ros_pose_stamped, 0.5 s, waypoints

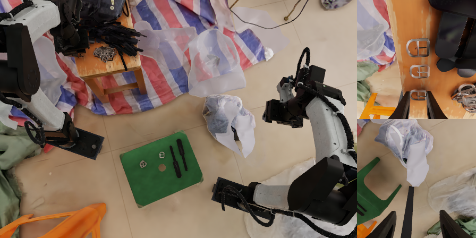R 278 -309 462, -1 0 -100, 18 -98 0, 58. L 283 391 411, -1 0 -100, 52 -86 -1, 22. Camera -4 4 1239, 22 -2 -98, 32 -94 9
right_pose: {position: {x: 0.2779, y: -0.3091, z: 0.4618}, orientation: {x: 0.996, y: 0.093, z: -0.007, w: 0.001}}
right_gripper: {position: 0.0579}
left_pose: {position: {x: 0.2834, y: 0.3907, z: 0.4111}, orientation: {x: -0.963, y: -0.269, z: 0.007, w: 0.002}}
left_gripper: {position: 0.0222}

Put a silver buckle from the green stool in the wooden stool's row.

right_pose: {position: {x: 0.2778, y: -0.3090, z: 0.4617}, orientation: {x: 0.996, y: 0.093, z: -0.007, w: 0.000}}
right_gripper: {position: 0.0585}
left_pose: {position: {x: 0.2927, y: 0.3942, z: 0.4058}, orientation: {x: -0.961, y: -0.278, z: 0.008, w: 0.001}}
left_gripper: {position: 0.0000}
